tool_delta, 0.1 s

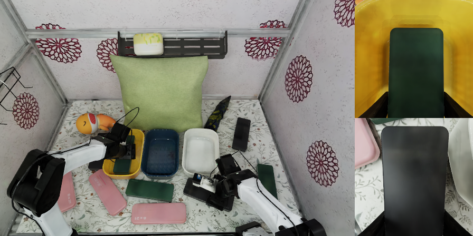R 135 830 288, -31 94 12, 35 -1 94, 70. L -244 832 481, 0 90 43, 100 0 0, 70. Camera 878, 0 77 64, 100 0 0

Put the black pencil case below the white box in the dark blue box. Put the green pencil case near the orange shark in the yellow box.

R514498457501499500459 L488501524499502501459
